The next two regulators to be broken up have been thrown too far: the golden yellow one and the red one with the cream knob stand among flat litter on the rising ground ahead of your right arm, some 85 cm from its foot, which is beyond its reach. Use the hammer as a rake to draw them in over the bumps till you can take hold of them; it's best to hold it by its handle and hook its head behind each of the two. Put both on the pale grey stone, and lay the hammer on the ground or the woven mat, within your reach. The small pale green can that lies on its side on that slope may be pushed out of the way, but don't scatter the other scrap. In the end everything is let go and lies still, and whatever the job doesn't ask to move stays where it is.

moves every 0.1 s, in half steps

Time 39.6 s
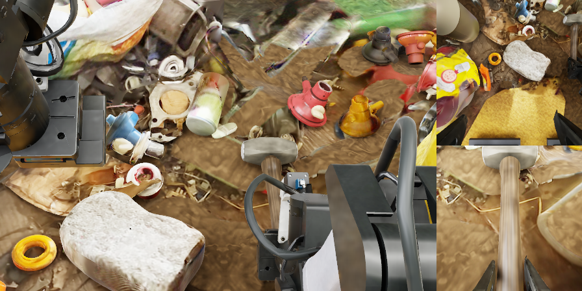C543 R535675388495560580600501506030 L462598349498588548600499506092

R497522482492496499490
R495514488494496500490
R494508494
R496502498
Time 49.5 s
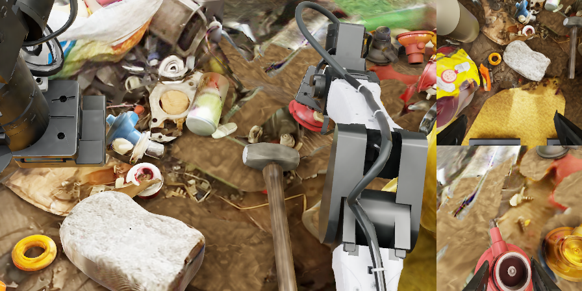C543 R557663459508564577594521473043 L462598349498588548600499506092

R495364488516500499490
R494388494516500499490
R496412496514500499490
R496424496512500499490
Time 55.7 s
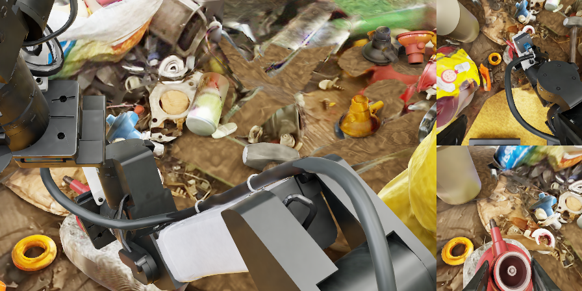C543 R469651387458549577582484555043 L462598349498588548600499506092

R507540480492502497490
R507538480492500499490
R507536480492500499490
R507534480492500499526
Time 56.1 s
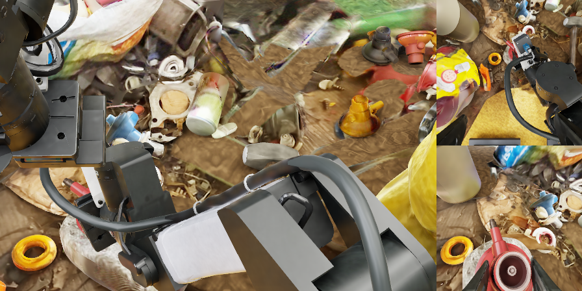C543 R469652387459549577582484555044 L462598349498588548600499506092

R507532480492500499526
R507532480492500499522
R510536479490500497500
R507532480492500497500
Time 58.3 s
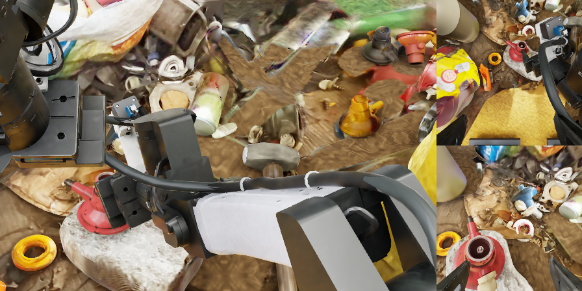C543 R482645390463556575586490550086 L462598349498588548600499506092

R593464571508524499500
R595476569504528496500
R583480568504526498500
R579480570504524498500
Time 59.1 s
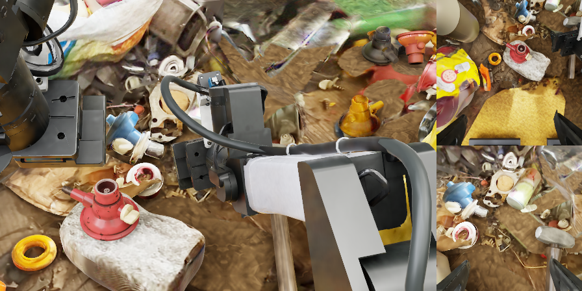C543 R508648407484559580596490527086 L462598349498588548600499506092

R585480568504528500500
R587480567504528500500
R589480567502530500500
R590482565502530500500
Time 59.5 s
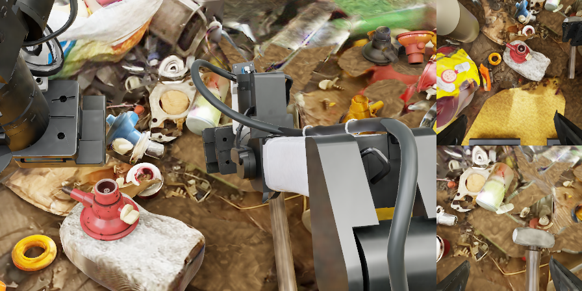C543 R519650414494560579598490516086 L462598349498588548600499506092

R589480567504530500500
R592482565504528500500
R592484565504526500500
R594484563504526500500
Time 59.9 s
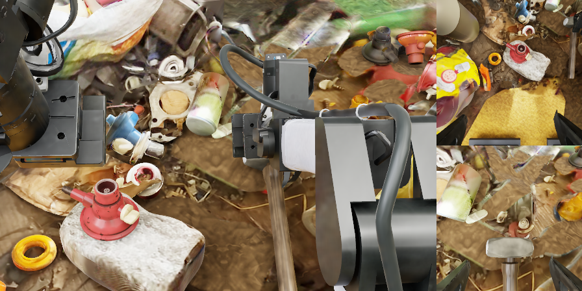C543 R532653423505562578600490502086 L462598349498588548600499506092

R594484563504524500500
R592484563504522498500
R592486563504520498500
R592486561504518498500
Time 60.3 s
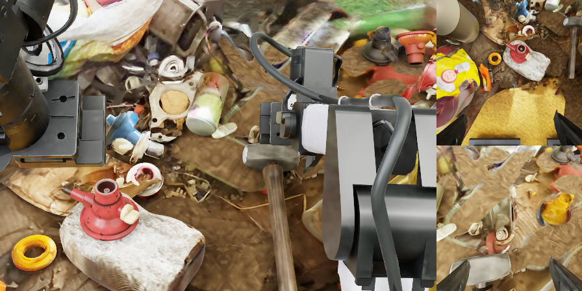C543 R545655432512564576599490492086 L462598349498588548600499506092

R594488559504518498500
R594488559504518498500
R590488559504516498500
R584486552506514498500
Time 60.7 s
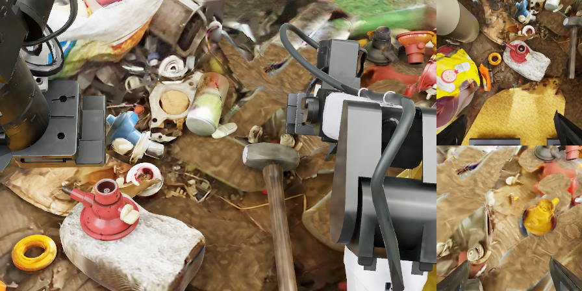C543 R555658439517565574598490485086 L462598349498588548600499506092

R575484546506514498500
R565482539504512498500
R552478532504510498500
R546478527506508498500
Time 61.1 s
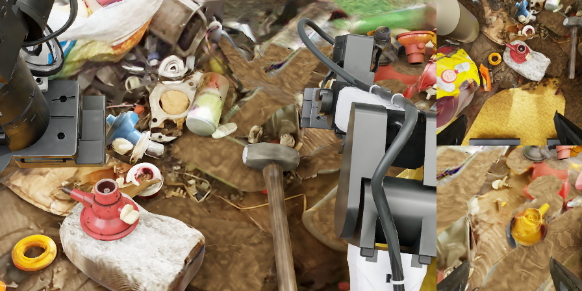C543 R563660444521565573598490481086 L462598349498588548600499506092

R544478523506508498500
R545480521504508498500
R545480519504508498500
R543480519506508498500
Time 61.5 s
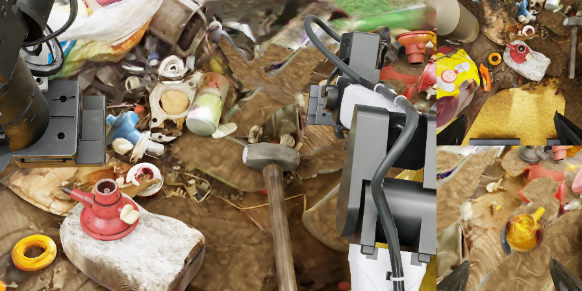C543 R566660446522565573597490479086 L462598349498588548600499506092

R541478519506508498500
R541480519504508498500
R537480517504508498500
R533478512504506498500
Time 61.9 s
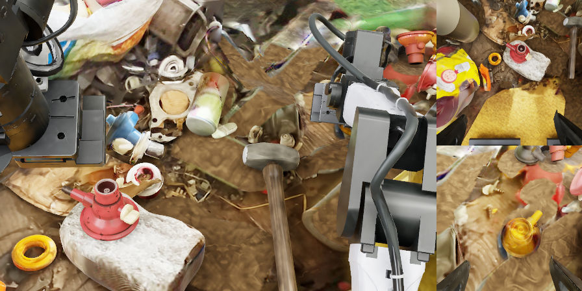C543 R568661448523565572597491478086 L462598349498588548600499506092

R531478508504506496500
R529476508506506496500
R529476508506506496500
R529476508506506496500
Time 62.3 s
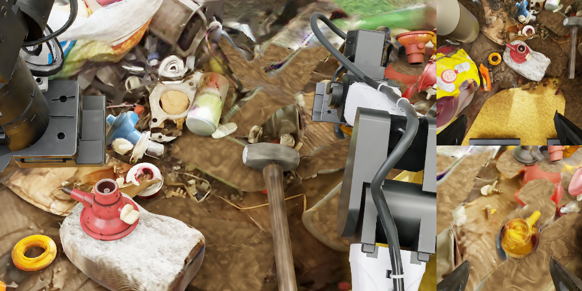C543 R569660448523565572597490478086 L462598349498588548600499506092

R526478506504504498500
R516486503
R504496502
R498502500
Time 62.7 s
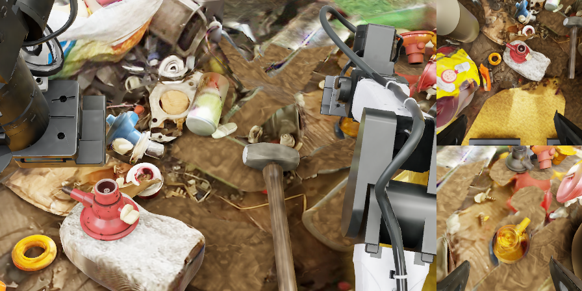C543 R573657449525563573596490475086 L462598349498588548600499506092

R496504500
R496502500
R496500500
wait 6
R499510508
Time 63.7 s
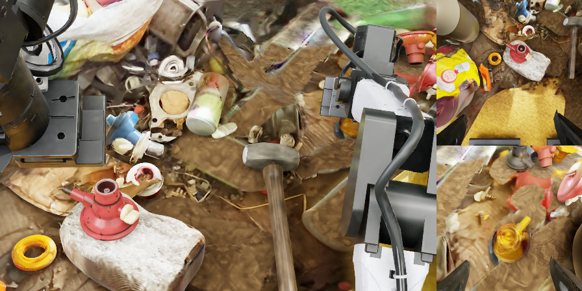C543 R573658449525564573596490475086 L462598349498588548600499506092

R503520516
R506532527500498498500
R508540527
R508538523
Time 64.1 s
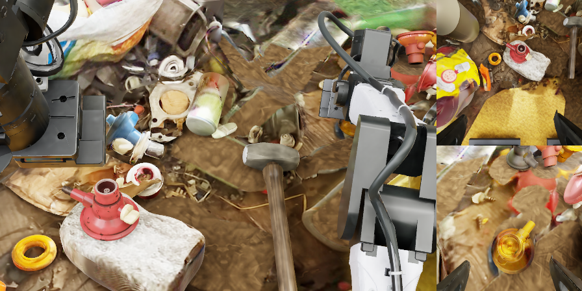C543 R573662453525563573596490475086 L462598349498588548600499506092

R509526521
R509516519
R509510517
R509510515
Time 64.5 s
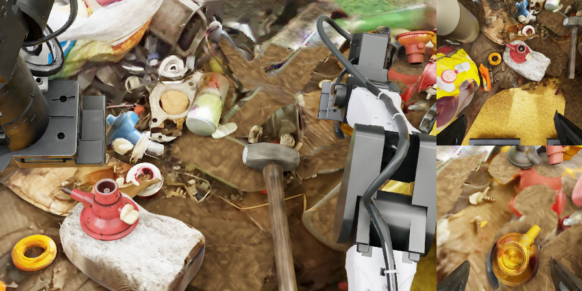C543 R574665456525563573596490476086 L462598349498588548600499506092

R507510509
R509512509
R509512511
R509512511
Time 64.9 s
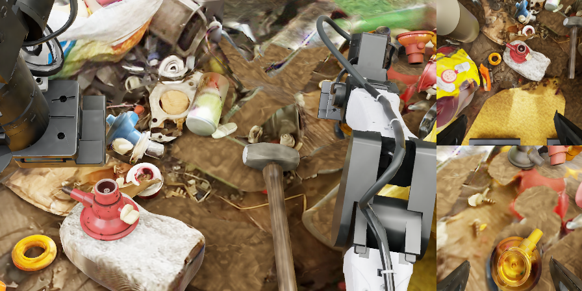C543 R574666458525563573596489476086 L462598349498588548600499506092

R510512507
R508508503
R508504501
R508502501
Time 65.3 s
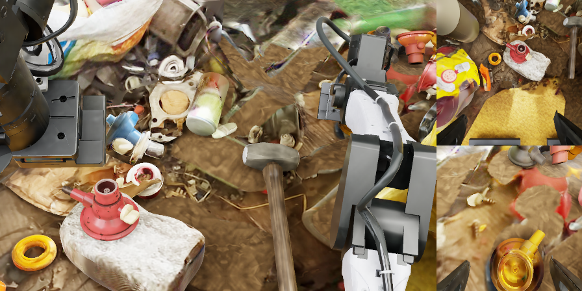C543 R574667459525563573596489476086 L462598349498588548600499506092

R508502501
R508504499
R506506498
R502506498
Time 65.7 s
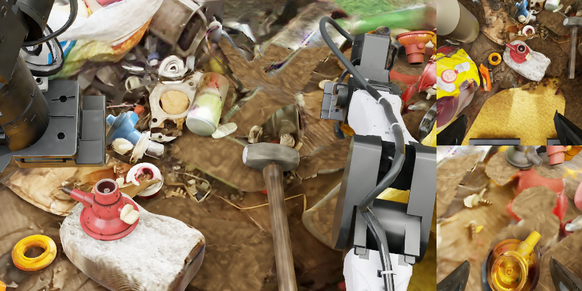C543 R576667459526563573596489475086 L462598349498588548600499506092

R500506500
R496504500
R496504500
hold
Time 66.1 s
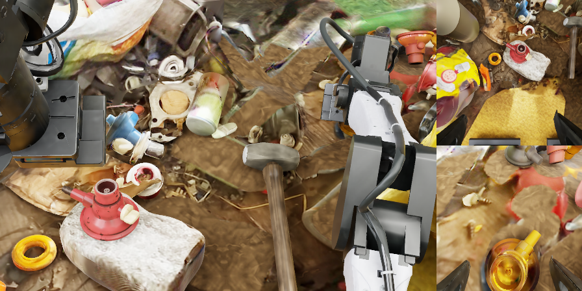C543 R576668458526563573596489475086 L462598349498588548600499506092

hold
hold
R498500500500500500460
R498502500500500500460
R498500500500500500460
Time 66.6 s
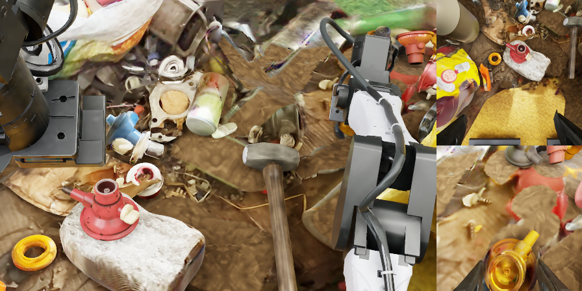C543 R576668459526563573596489475055 L462598349498588548600499506092

R498502500500500500460
R498502500500500500460
R498502500498500500460
R496486496
R497470492
R493444479
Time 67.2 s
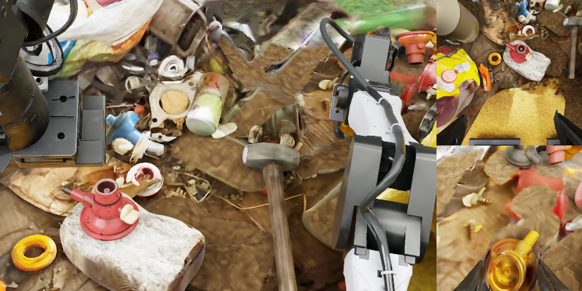C543 R576668458526563573596489475055 L462598349498588548600499506092

R490418467
R489402459
R491386461506500498490
R495386480512500497490
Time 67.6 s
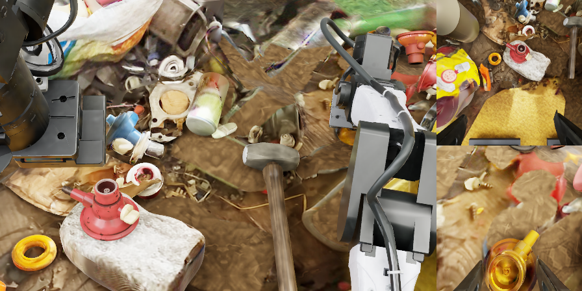C543 R574666451524569568597489477055 L462598349498588548600499506092

R498390496516500497490
R498404504516500497490
R498420504514500497490
R500424502512500497490
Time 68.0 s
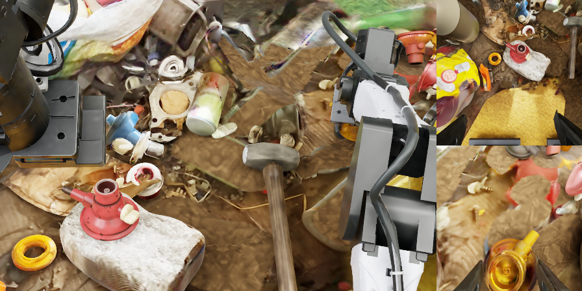C543 R574663450525568569597489477055 L462598349498588548600499506092

R500420504514500497490
R500420504514500497490
R500434504510500497490
R500462502506500498490
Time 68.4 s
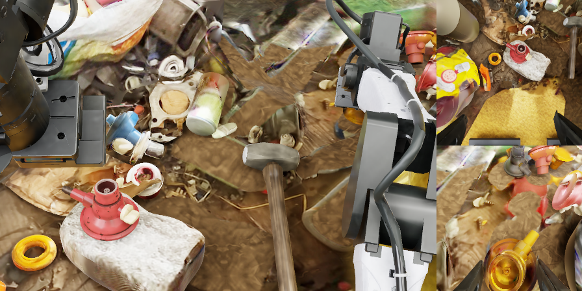C543 R574653451525563573596489476055 L462598349498588548600499506092

R500494502
R502512500
R500512500
R500512500
R500512500
R500512500
R500512500
R500512500
R500512500
R500510502
R483504485498496502490
R464496467498494502490
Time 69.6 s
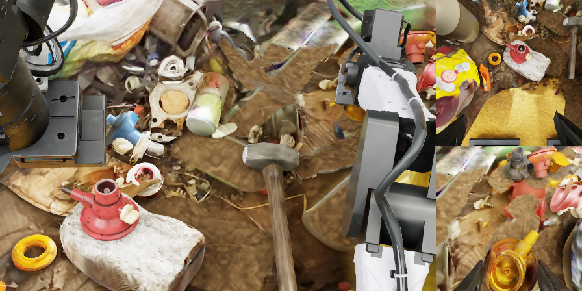C543 R574654450525564573596489476055 L462598349498588548600499506092

R448486446498490504490
R436450441504486504490
R428418449512484505490
R428410449514484505490
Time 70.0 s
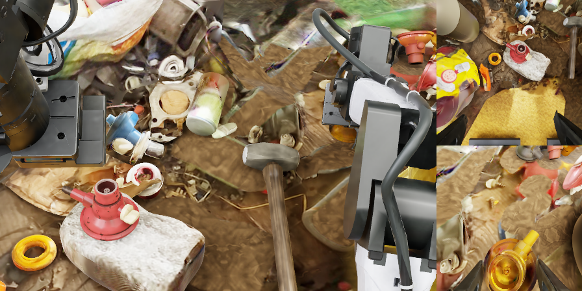C543 R567656441521567571598490481055 L462598349498588548600499506092

R428428445512484505490
R428448441506484504490
R426464438504484506490
R426470436504484506490
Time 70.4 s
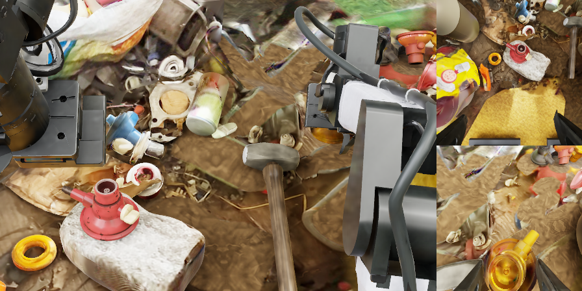C543 R556648432514566574599492488055 L462598349498588548600499506092

R428468437506484506490
R428470437506484506490
R426472436508484507490
R426476436505484508490
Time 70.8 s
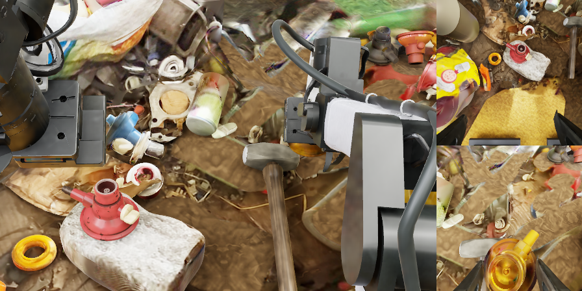C543 R544646421506565576600494497055 L462598349498588548600499506092

R427482434503486508490
R429482435503486508490
R429484435505486510490
R431484435505488510490
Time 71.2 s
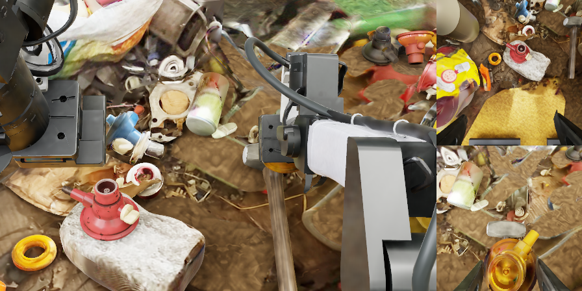C543 R533645411498565576600496506055 L462598349498588548600499506092

R431486433503488510490
R431488433503488510490
R431490433503488510490
R433492433503490510490
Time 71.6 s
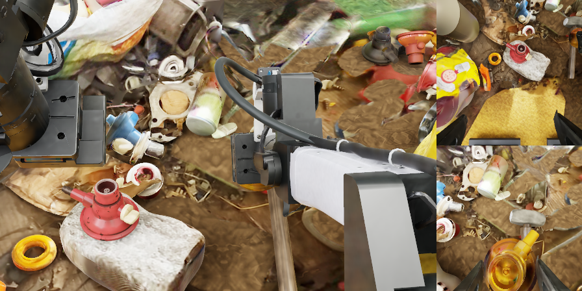C543 R522645400490564576599498514055 L462598349498588548600499506092

R433496433503492510490
R437502433501494510490
R439506433501496508490
R445510436502500506490
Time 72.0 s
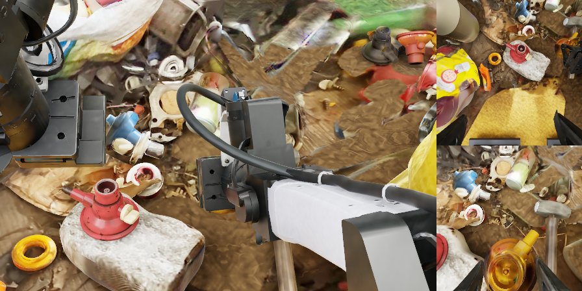C543 R511645391482564575598502522055 L462598349498588548600499506092

R447510436502502506490
R451512436502504506490
R453512436502504506490
R458516441502506504490
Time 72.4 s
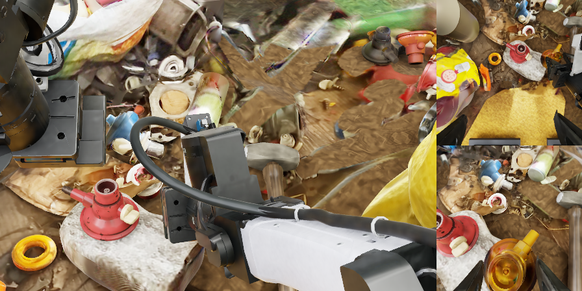C543 R498648379477563574596503528055 L462598349498588548600499506092

R468520450502508504490
R477520458502510504490
R492514473502510502490
R499516482502510502490
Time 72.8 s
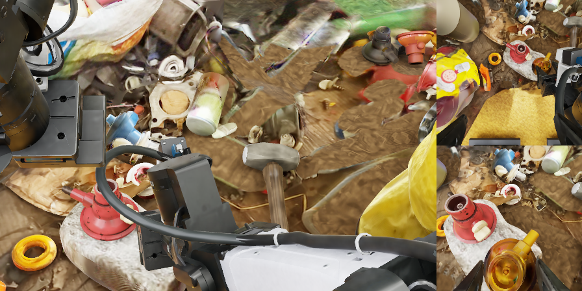C543 R492651373475563574596504529055 L462598349498588548600499506092

R503518486502510502490
R503524484500508502490
R505526486498508500490
R507528488498508500490
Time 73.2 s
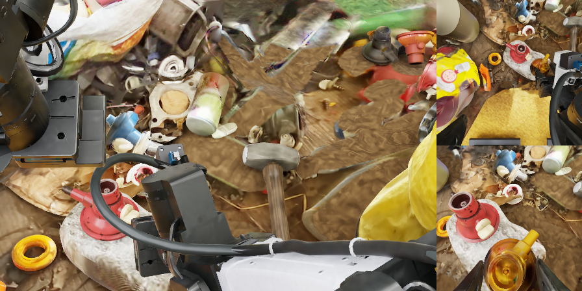C543 R491652372475561575596505528055 L462598349498588548600499506092

R507532490498508498490
R509538491496508498490
R511538491496506498490
R511534491496506498490
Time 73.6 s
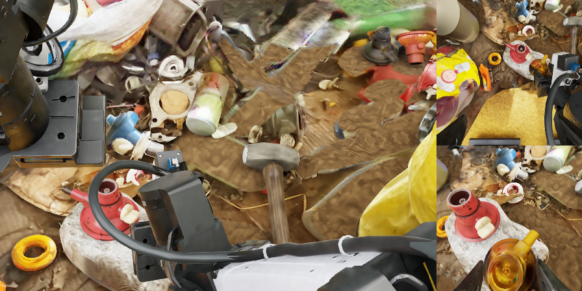C543 R491654372475560576596505528055 L462598349498588548600499506092

R511534493496506498490
R511530493496506498490
R511528491494506496490
R513528491494506496526
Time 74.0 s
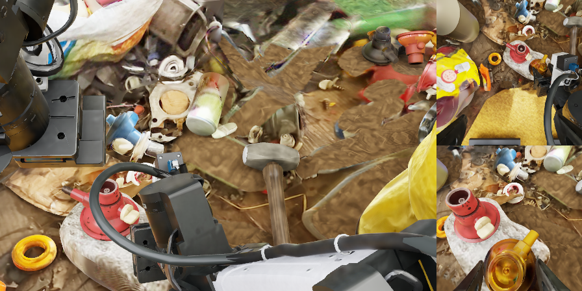C543 R491655372475560576596505527056 L462598349498588548600499506092

R511526491494506496526
R511526491494506496522
R511526491494506498500
R511524491494504498500
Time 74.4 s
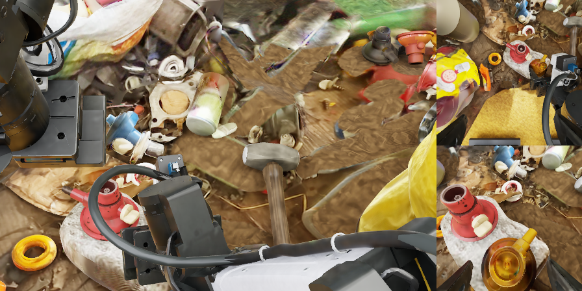C543 R491656372477561576596505526079 L462598349498588548600499506092

R509518493
R504510496
R502504498
hold
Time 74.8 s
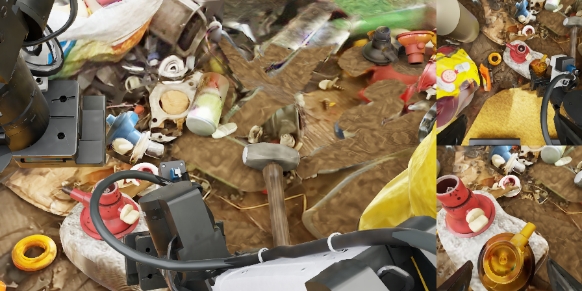C543 R492658371478562575597504525079 L462598349498588548600499506092

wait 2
R500486498
R500470498
R498444500
R493406508508500505500
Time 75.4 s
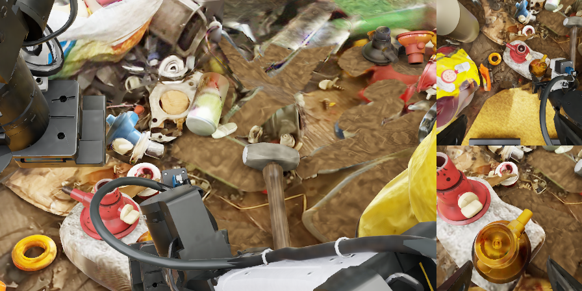C543 R495659368481568571597502525079 L462598349498588548600499506092

R487378517513500509500
R486368521517502511500
R509378515515504509500
R529388508514506507500
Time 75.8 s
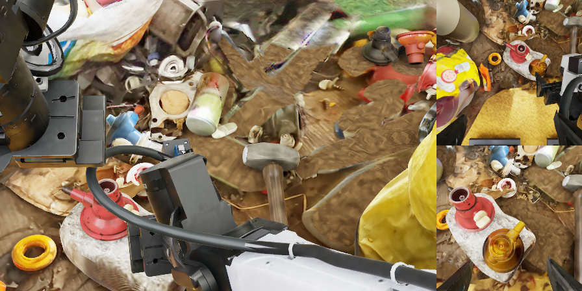C543 R495647367481567572597502524079 L462598349498588548600499506092

R546402505514508505509
R551412510514510503509
R547426509512508503505
R537434509512506501500
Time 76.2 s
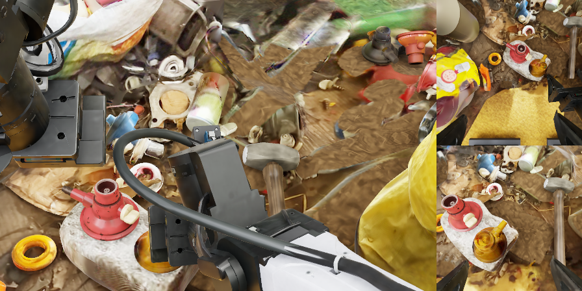C543 R504640366485566574598502518088 L462598349498588548600499506092

R525438510512502501500
R519440509512500501500
R519442511512500501500
R517444511512500503500
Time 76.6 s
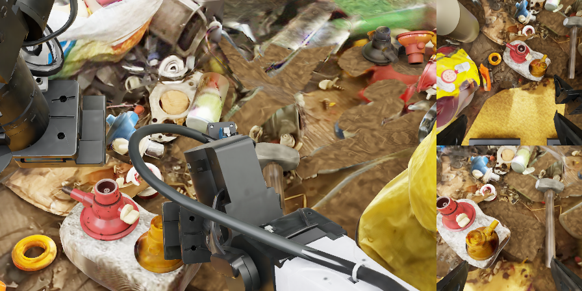C543 R508638365488566574599500516088 L462598349498588548600499506092

R515444511512500503500
R515446509512500503500
R513446509510500503500
R513446509510500503500
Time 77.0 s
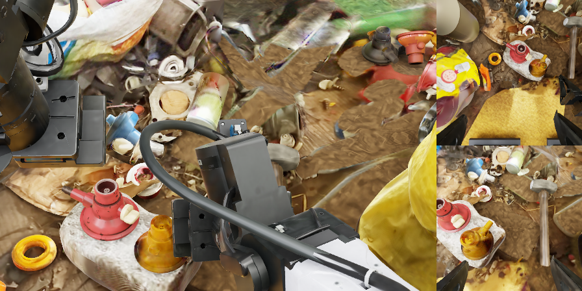C543 R510636365490566575599500514088 L462598349498588548600499506092

R507450509510498503500
R503450510512496505500
R499452510512496505500
R497456510510496505500
